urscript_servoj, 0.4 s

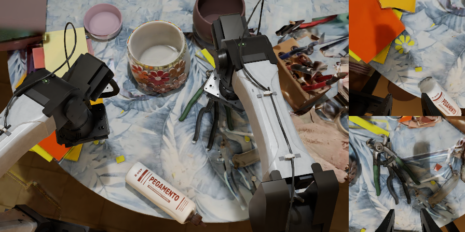R joints 22 113 103 -75 5 39, 374 -118 143, 11 -5 -99, -30 -95 2, 37. L joints -20 83 67 -73 -1 -45, 232 167 139, 4 0 -100, 42 -91 2, 41. Camera 60 -55 870, 32 7 -94, 20 -98 0
servoj([0.3768, 1.9750, 1.7939, -1.3040, 0.0898, 0.6813]) # right
rq_move(153) # right
servoj([-0.3522, 1.4431, 1.1720, -1.2659, -0.0091, -0.7833]) # left
rq_move(142) # left

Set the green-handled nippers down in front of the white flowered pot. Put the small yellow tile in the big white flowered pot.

servoj([0.4428, 2.2456, 2.0739, -1.3613, 0.0577, 0.8676]) # right
rq_move(155) # right
servoj([-0.4328, 1.5621, 1.0796, -1.1406, 0.0867, -1.0098]) # left
rq_move(143) # left
